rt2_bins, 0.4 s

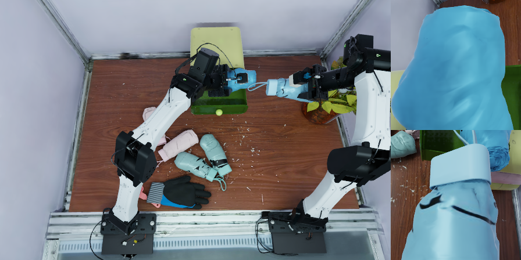R 404 -272 265, 22 61 -76, 96 -1 27, 45. L 475 -70 212, 42 -67 -61, -85 -7 -52, 54. Camera 15 45 927, 35 1 -93, -1 -100 -2

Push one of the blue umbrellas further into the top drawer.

0 129 128 128 128 126 128 205 129 128 128 130 127 128 205
